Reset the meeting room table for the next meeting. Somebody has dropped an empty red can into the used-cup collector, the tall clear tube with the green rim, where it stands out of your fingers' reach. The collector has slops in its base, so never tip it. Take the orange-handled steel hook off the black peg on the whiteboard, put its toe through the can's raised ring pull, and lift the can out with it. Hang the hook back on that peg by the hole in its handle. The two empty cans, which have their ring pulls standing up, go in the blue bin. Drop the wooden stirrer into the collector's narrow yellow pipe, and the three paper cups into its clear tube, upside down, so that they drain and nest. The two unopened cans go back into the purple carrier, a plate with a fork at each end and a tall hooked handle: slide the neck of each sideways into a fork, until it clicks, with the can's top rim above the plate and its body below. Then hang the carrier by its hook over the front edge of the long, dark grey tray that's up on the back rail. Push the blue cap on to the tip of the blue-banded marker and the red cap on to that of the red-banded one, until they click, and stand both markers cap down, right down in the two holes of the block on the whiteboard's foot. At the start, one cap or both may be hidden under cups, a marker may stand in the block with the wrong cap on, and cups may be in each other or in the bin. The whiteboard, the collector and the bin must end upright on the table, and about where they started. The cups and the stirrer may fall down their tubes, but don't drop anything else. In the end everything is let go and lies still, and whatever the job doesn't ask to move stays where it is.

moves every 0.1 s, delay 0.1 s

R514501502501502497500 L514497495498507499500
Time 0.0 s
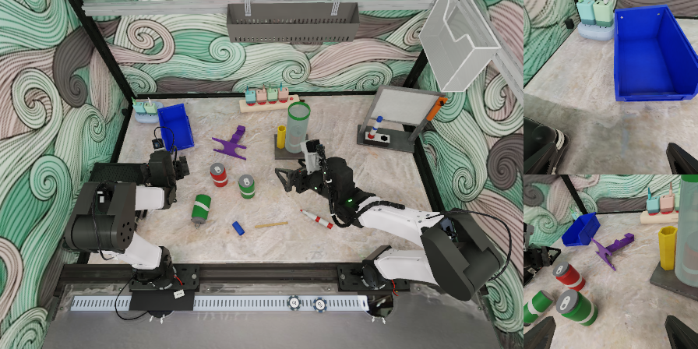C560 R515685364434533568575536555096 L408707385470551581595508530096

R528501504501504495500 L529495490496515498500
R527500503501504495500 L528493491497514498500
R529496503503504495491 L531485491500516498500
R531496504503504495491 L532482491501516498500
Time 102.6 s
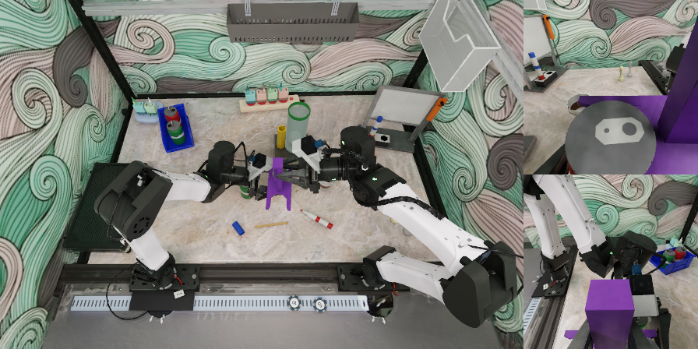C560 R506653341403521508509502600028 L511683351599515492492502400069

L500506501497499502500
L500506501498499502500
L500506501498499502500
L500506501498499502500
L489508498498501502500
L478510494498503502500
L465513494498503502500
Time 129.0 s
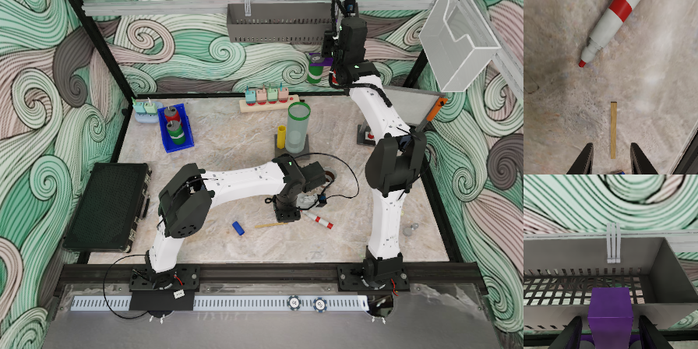C560 R552634451501517599600502499049 L512711334503600499512499401032

R501507481498501499500 L493542497499500503500
R500508482497501499500 L494529497
R497510479496500499500 L496516498
R496518479494500499500 L499506500
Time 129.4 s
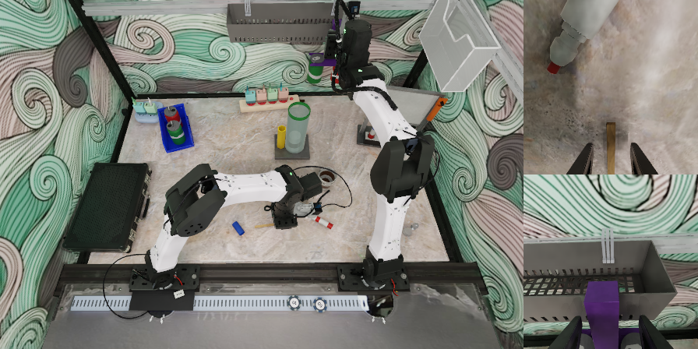C560 R554629446502512599600503497049 L510721333501600498512498401032

R496530478491500498500 L499504499
R494528486491499498500 L497504498
R492526488491499498500 L496504498
R490527489491498498500 L495503499
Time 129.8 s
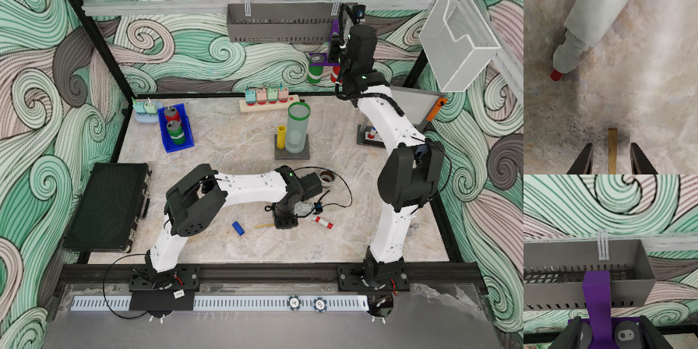C560 R555629440503512599600503496049 L511721333502600498512498401032

R490531487490498498500 L497502499
R490529488490498498500
R491527489490499498500
R491527489490499498500
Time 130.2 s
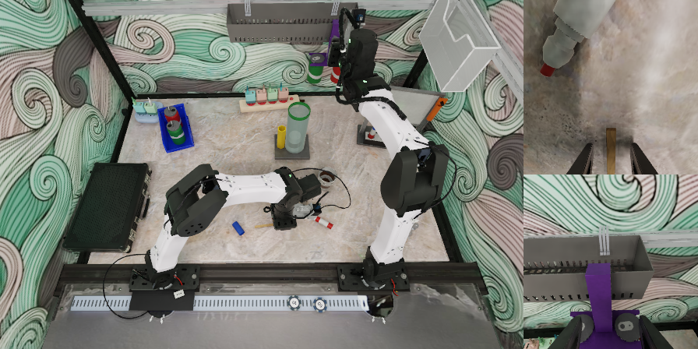C560 R555630437503513599600503497049 L510722333501600498512498401032

R491529489490499498500
R491530491490499498500
R491529494490499498500
R492529496490499498500
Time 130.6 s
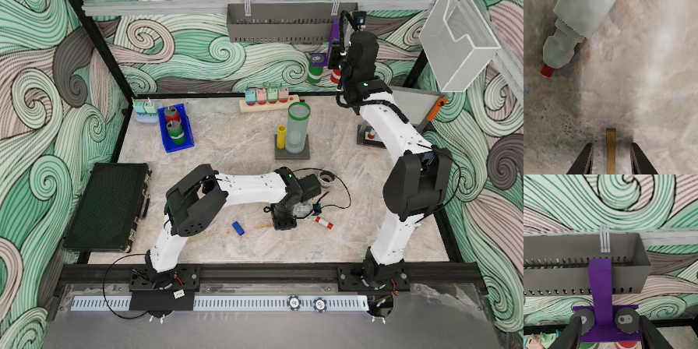C560 R555630434503513599600502497049 L510722333501600498512498401032

R492529497490498498500
R492529497490498498500
R492528498491498498500
R492528498491498498500
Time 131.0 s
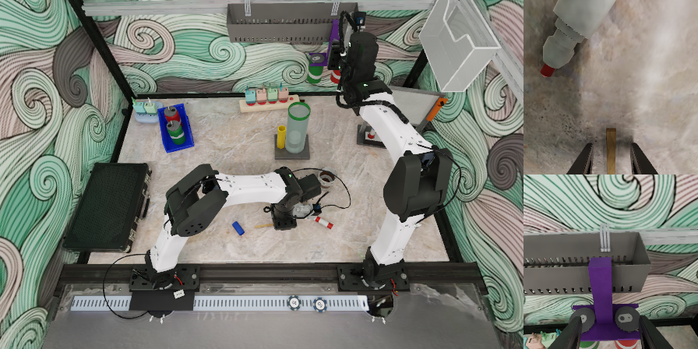C560 R554631434503514599600502497049 L510722333501600498512498401032

R492525498491499499500
R494520498493499499500
R497515499494500499500
R501511500496500499500
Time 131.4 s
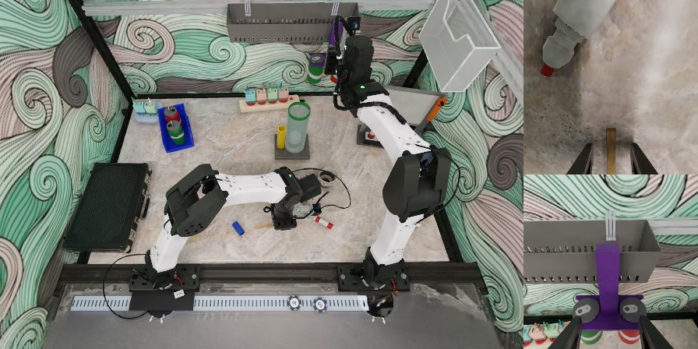C560 R552635433501519598600501498049 L510722333501600498512498401032

R501507501
R501504501
R501502501
R501502502
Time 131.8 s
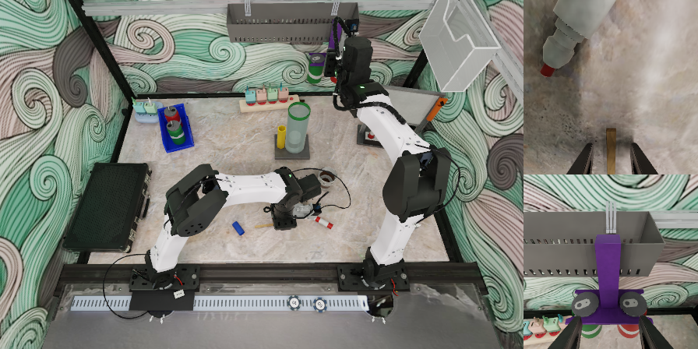C560 R552637433501521598600500498049 L510722333501600498512498401032

R501501502
hold
R501501501
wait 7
L501501500
hold
L501502500
L500503500
L500504501
L500505501
L501505501
L501505500
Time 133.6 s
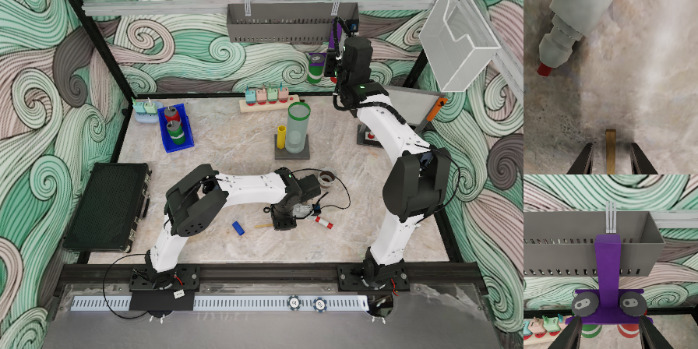C560 R552637433501521598600500498049 L510723333501600498513498401032

L501506500
L501506500
L500506500
L500500500
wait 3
L500500500500500500468
L500500500500500500468
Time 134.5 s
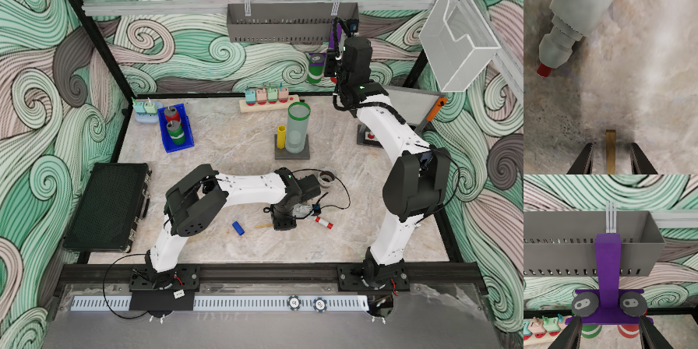C560 R552637433501521598600500498049 L510723333501600498513498401011

L500500500500500500489
L500500500500500500494
L500500500500500500494
L500500500500500500494
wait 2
L495490497499500503494
L489479495498500505494
L496465498499500502494
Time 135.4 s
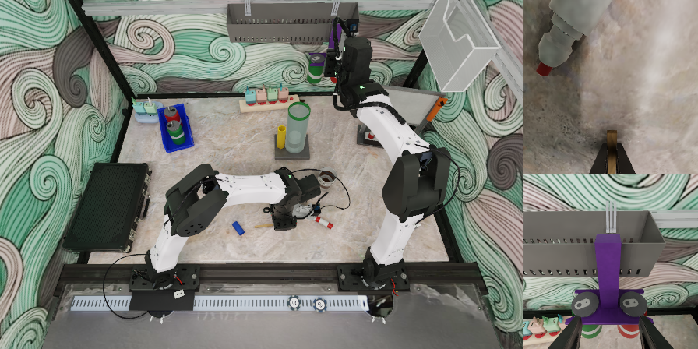C560 R552637433501521598600500498049 L508723332498600497513497401007

L506452503501500497494
L509459504502500495494
L505473502501500497494
L498489499
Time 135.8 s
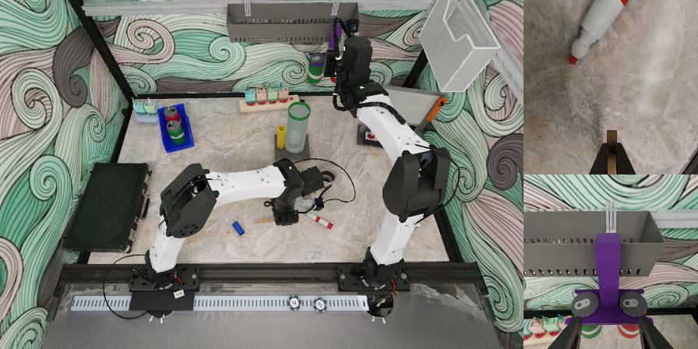C560 R552637433501521598600500498049 L511712333502600499513499401007

L498496499
L500496500
L501496501
L502496501
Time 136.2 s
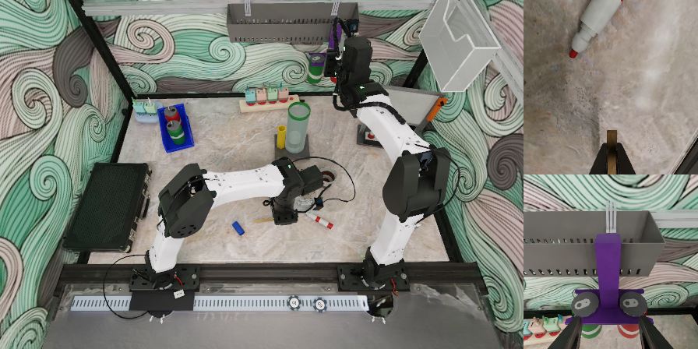C560 R552637433501521598600500498049 L510711333501600498513498401007

L502497501
hold
hold
hold
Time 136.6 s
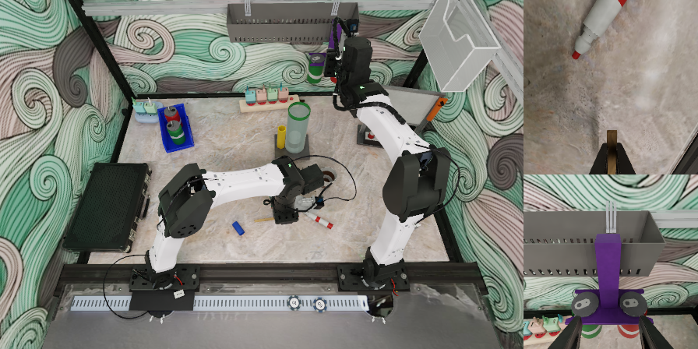C560 R552637433501521598600500498049 L510710333501600498513498401007

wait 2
R498510489497495499500 L506494511501501492494
R496519477494490498500 L512489521502503484494
R496515477495490498500 L511489519502503484494
R498502471497490498505 L509484521503503482494
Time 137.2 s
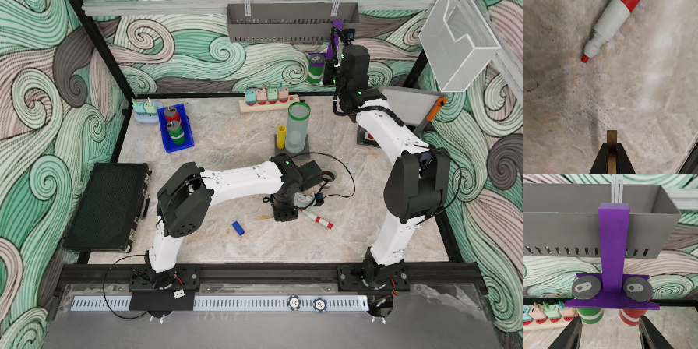C560 R551648430496530595600499504049 L511709338508600499513498401007

R499495466499490498505 L509482519502504482494
R500503460497489497500 L508481521502504480494
R500508459496488497500 L508480525503503479494
R500512460495488497500 L508479526503503479494
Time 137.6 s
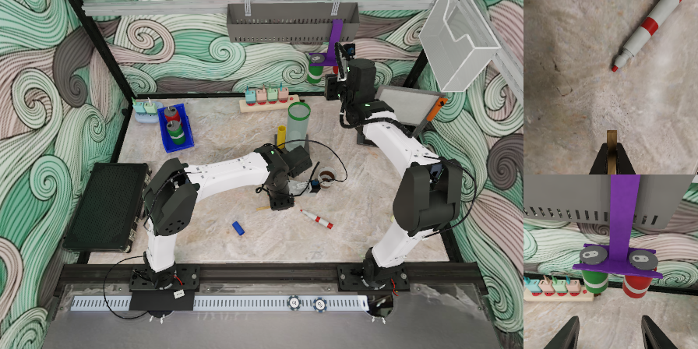C560 R552652420488534593599498513054 L511704345523597502513499401007

R499515460494488496500 L510479525503504478494
R498517459493488496507 L511478525503504478494
R498517458493487496507 L509478524503504477494
R499518458493487496500 L510476524504504477494
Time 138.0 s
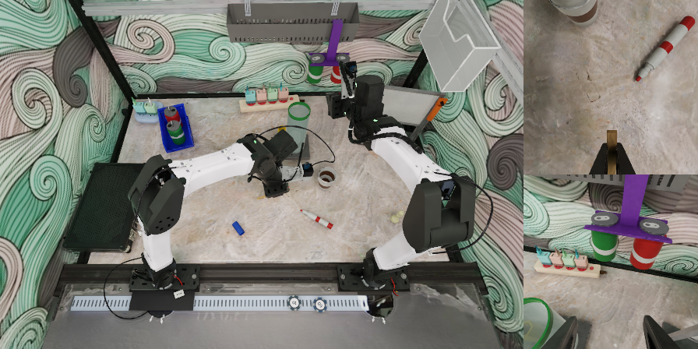C560 R553660408480542588597496524060 L511699354539592504515499401007

R499519458493487496500 L510475524505505477494
R498521458492487496500 L512473525505505476494
R498521458492487497500 L511473525505505476494
R498522458492487497506 L510473525505505476494
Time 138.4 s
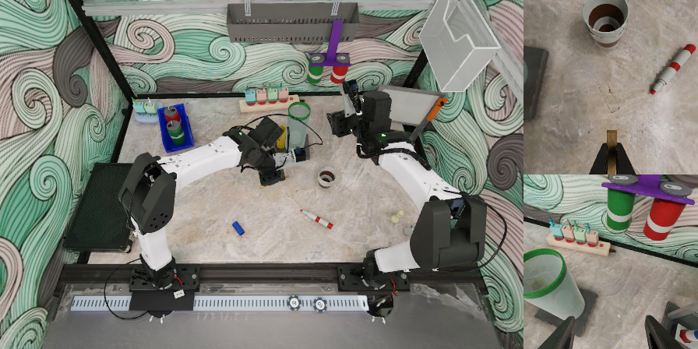C560 R554667397472550582594495535060 L511694362554584507515498401007

R498523457492487497506 L510472524506505476494
R498523457491487496500 L510470524507505476494
R498523456491487496500 L510469524507505476494
R498524456491487497500 L510468525507505476494
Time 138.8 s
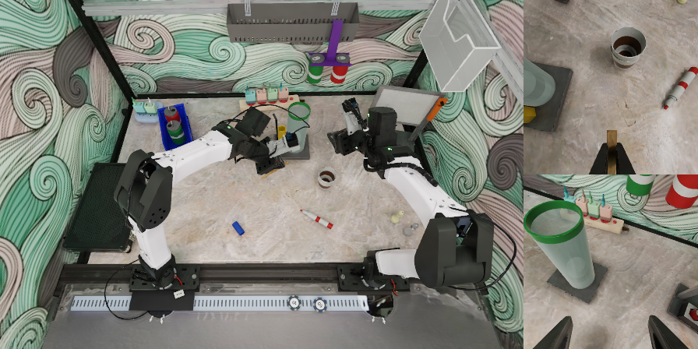C560 R554675385466557575590496544066 L511689371568573509516498401007

R498525456491487497500 L509468525507505476494
R498526455491486497507 L508470525507504476494
R497526455491486497507 L508471526507504476494
R497525455491486497500 L508475525506504477494
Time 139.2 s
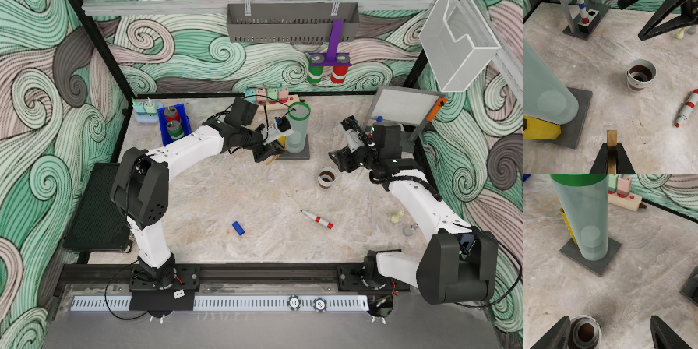C560 R555684374461564566584497554073 L511680380581557514516501401007

R499525455491488498500 L507476528505504476494
R501526455491490498500 L506478531504504475494
R500521463492492499500 L506481525504504479494
R498512475495494500500 L505475527506504477494
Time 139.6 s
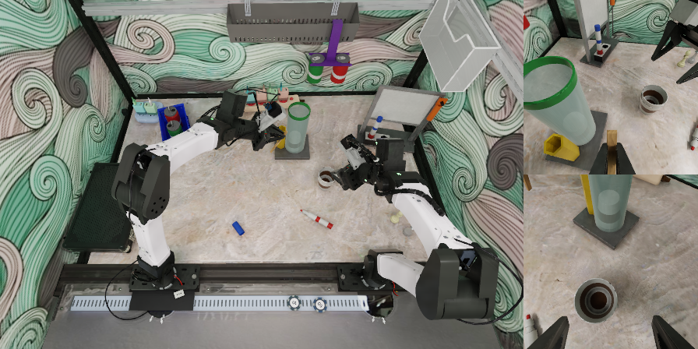C560 R557692363458570557580499560073 L511675390590541516518500402007

R496503486497495501500 L505468529507504475494
R497500490498496501500 L505472524507504479494
R497499491498497501500 L502469527508504478494
R497499491498498501500 L502464528510504475494
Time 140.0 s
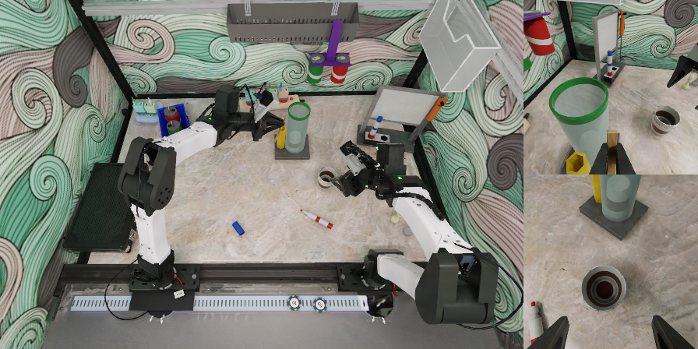C560 R557693361457571556578499562073 L511670398596524517518499402007

R497499492498498501500 L502468522510504479494
R497499493 L500484523508503482494
R498499495 L499496523507503484494
R499499497 L500507519507503488494
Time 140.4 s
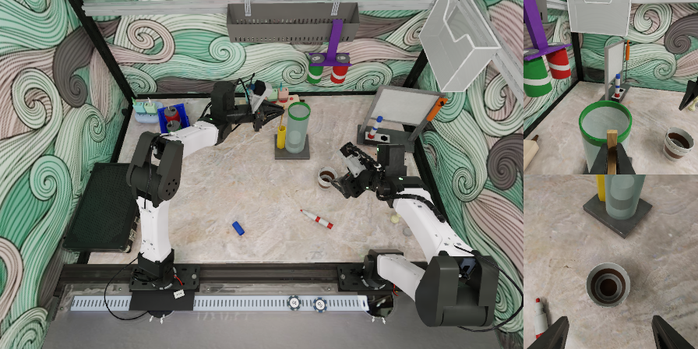C560 R556693359455572554577501563073 L512665406598506518518500402007

R499499499 L499517511506503492494
L499517502506503494494
R500499502 L500515498508503495494
R500499502 L499518497506502497494
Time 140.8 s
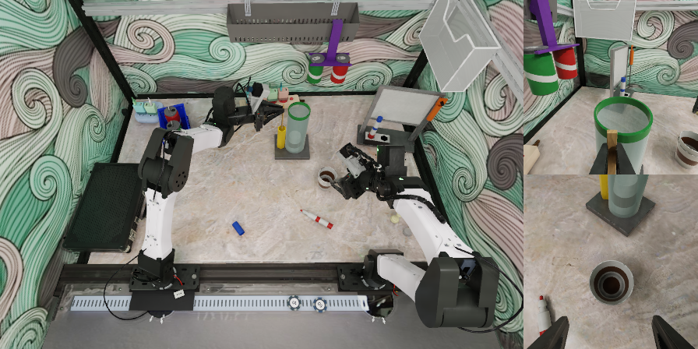C560 R556693359455572553577501564073 L512670410598500518518500402007

R500499502 L498522497503502498494
R500499502 L498523496
R501499502 L499521497
R501499502 L498520497501502500494
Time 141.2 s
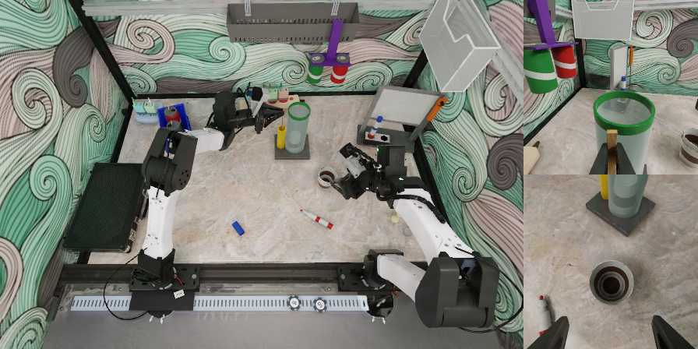C560 R556693359455572553577501564073 L512674410598499517517501402007

R500499502 L498520497
R500499502 L498520496
R500499502 L498521496501501500494
R501499502 L498520496
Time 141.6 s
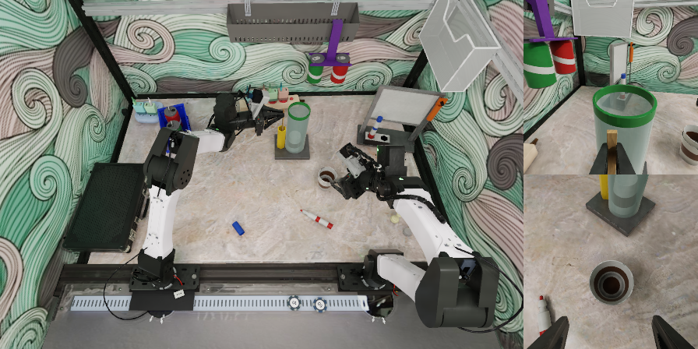C560 R556693359455572553577501564073 L512677410599500517517500401007

R501499502 L498516497
L498513497
L498511497
L498511497
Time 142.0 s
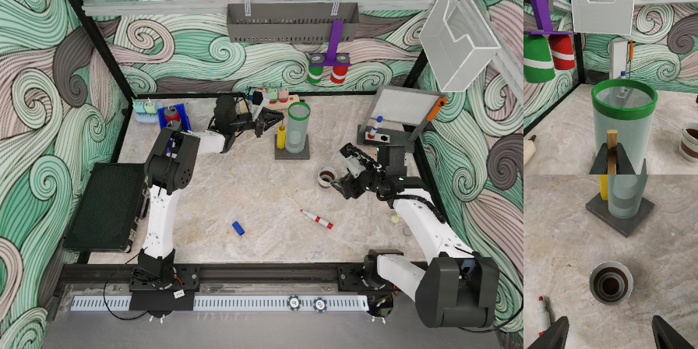C560 R556693359455572554577501564073 L512678410599500517517500401007

L498511497
L498510498
L499506499
hold
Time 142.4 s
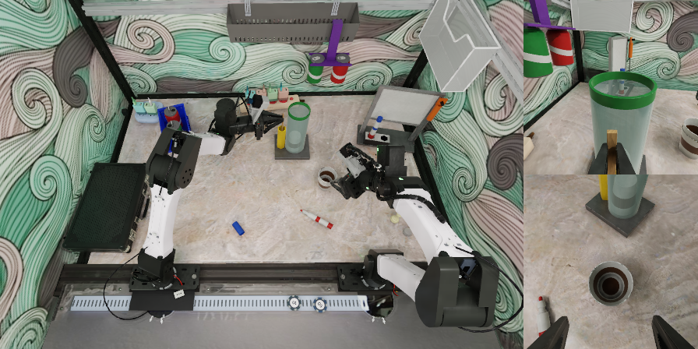C560 R556693359455572553577501564073 L512681409599500517517500401007

L499498500
hold
hold
hold
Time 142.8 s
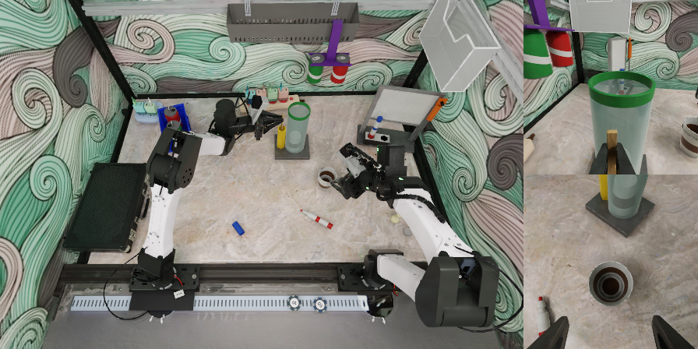C560 R556693359455572553577501564073 L512681409599499516516501401007

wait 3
R497501510503501500500 L500500500499500500516
R493503520506502501500 L500500500499500500516
R491509522505502501500 L487501497499500500512
R490513518503502501500 L476501495
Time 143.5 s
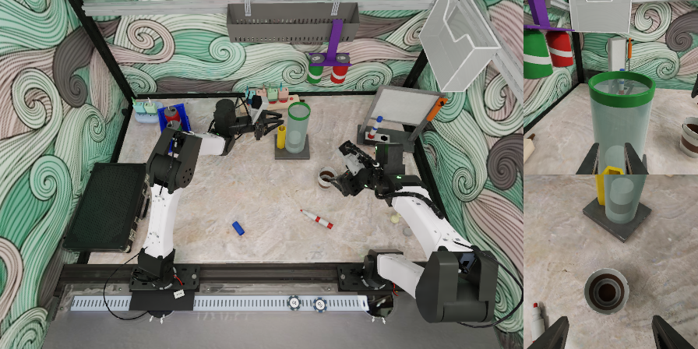C560 R554693364455569556577499564073 L511681409599499516516501401021

R492516512 L470500495
R494516508 L472488495
R496512504 L484478495506502498500
R496514502499501500500 L495473493507502498500
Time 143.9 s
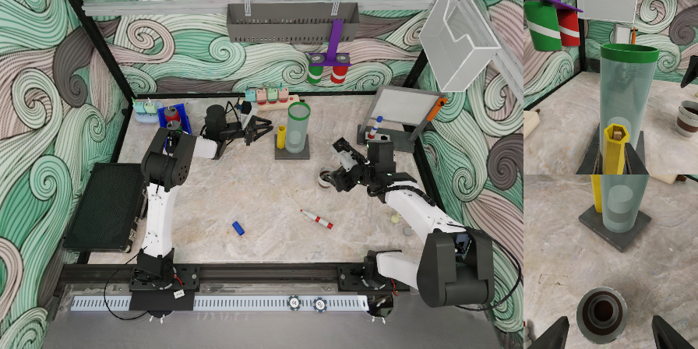C560 R552696368455568558577498563073 L501688409598502518518495402021

R495517499497501500500 L501471494507502498500
R495520497496500499500 L502473495506502498500
R495520496496501499500 L502475496506502498500
R496518496496501499500 L502477496505501498500
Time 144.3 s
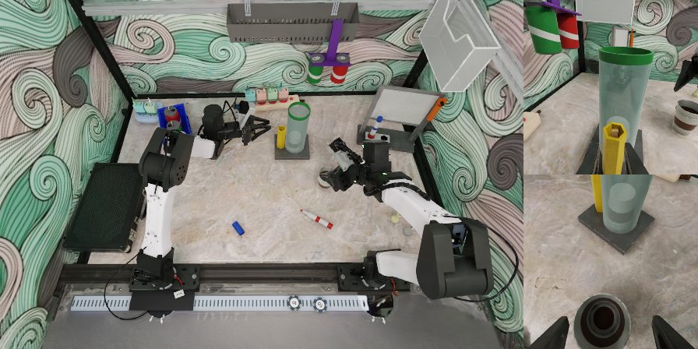C560 R550699369454569556577498564073 L501687408599502517517497401021

R497517496496501500500 L502479497505501498500
R497517496496501500500 L501485498504500499500
R497516495496501500500 L501494499
R498514495497500500500
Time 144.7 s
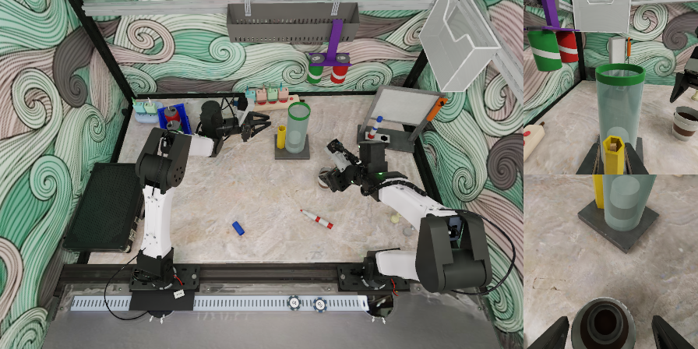C560 R549701369454570555577500564073 L501680408599499516516502401021

R499512494497501500500 L500504501
R500510494 L500504501
R500510493497501499500 L500504501
R500510493497501499500 L500504501
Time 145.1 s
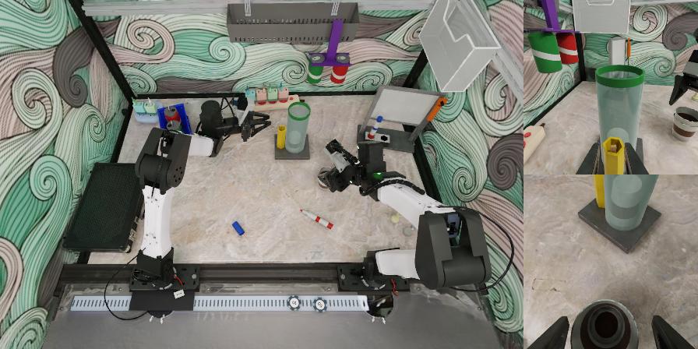C560 R549701370454570555577500564073 L501680408599499516516502401021

R500510493497501499500 L500504501
R500508494 L500504501
R501505497 L500503501
R500502499 L500503501
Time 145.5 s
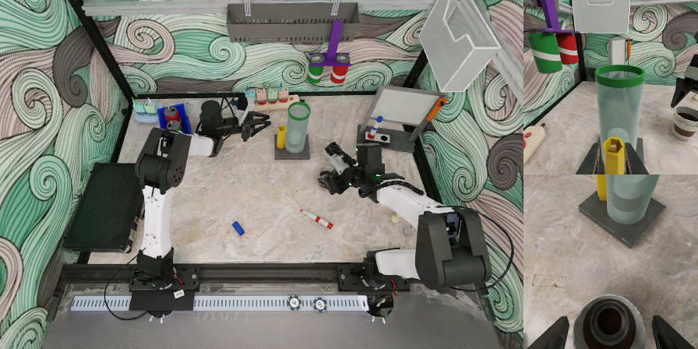C560 R549704368455571554577501564073 L501680408599499516516502401021

L500503501
L500503500
L500502500
hold
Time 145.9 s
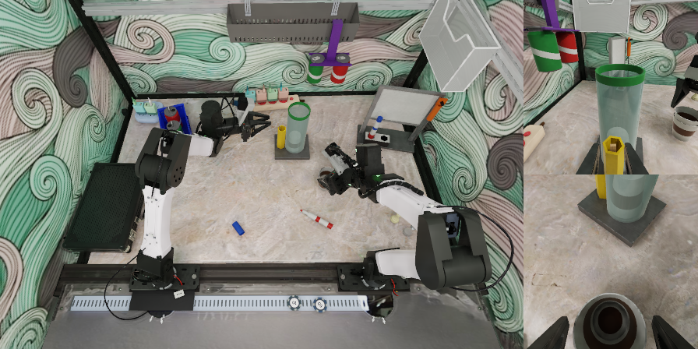C560 R549704368455572554577501563073 L501681408599499516516501401021

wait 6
R500500500500499500495 L495492496494498494500
R500500500500499500495 L489483491489496489500
R500500500500499500494 L483477484485494486507
R500499500500499500494 L480467481484493484507
R500499500500500501494 L477457480486492483508
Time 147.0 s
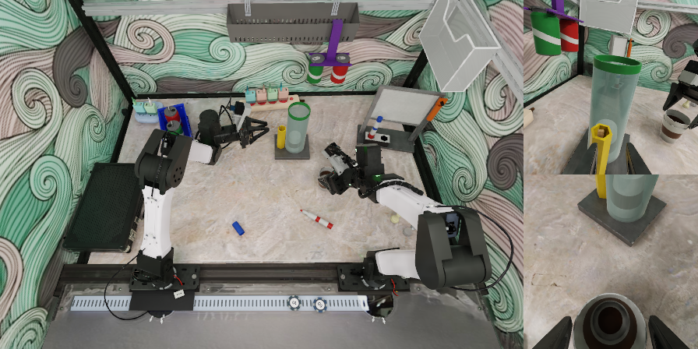C560 R549704368455572554577501563064 L498684402598496521520481404028

R500499500500500501494 L474454482487491482505
R500499500500500501494 L473458482485491482507
R500499500500499500494 L473463483484491482500
R500499500500499500495 L474465482483491482506
